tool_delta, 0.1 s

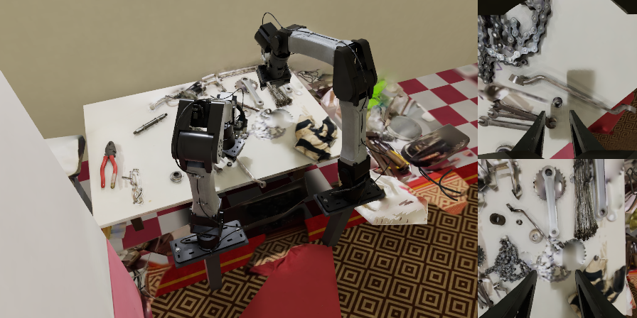R 109 708 965, -10 93 34, 96 0 26, 56. L -33 816 724, 8 98 17, 87 1 -49, 37. Camera 856, 0 75 66, 100 0 0

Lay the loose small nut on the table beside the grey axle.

R500500500500500500499 L497500515499497500499
